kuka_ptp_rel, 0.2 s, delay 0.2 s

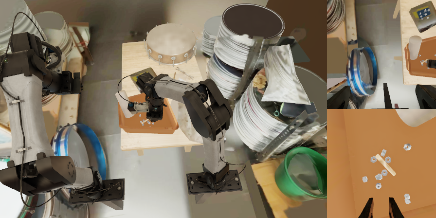R joints 35 108 75 -51 -6 -49, 288 -5 49, 2 14 -99, 100 -10 0, 23. L joints 13 77 98 -83 6 11, 277 274 306, 47 -1 -88, 0 -100 2, 92. Camera -174 -29 833, 54 -3 -84, -7 -100 -1

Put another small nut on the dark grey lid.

R: PTP_REL {A1 0.04, A2 -0.16, A3 -0.09, A4 0.08, A5 0.05, A6 0.01}
R: GRIP(24.2)
